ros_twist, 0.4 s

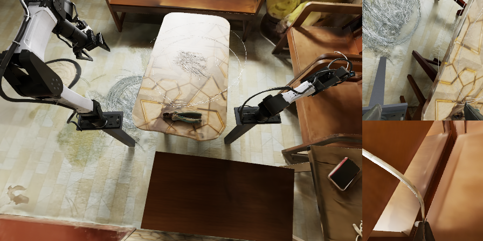R 329 -1031 -162, 49 -73 -47, -85 -28 -44, 0. L 251 353 200, 12 -32 -94, 22 -91 34, 92. Camera -292 4 785, 34 -1 -94, -4 -100 0

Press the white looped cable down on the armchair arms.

right_twist: {linear: {x: 0.000, y: 0.002, z: 0.002}, angular: {x: 0.00, y: 0.00, z: 0.00}}
right_gripper: {position: 0.000}
left_twist: {linear: {x: 0.000, y: 0.000, z: 0.000}, angular: {x: 0.00, y: 0.00, z: 0.00}}
left_gripper: {position: 0.092}
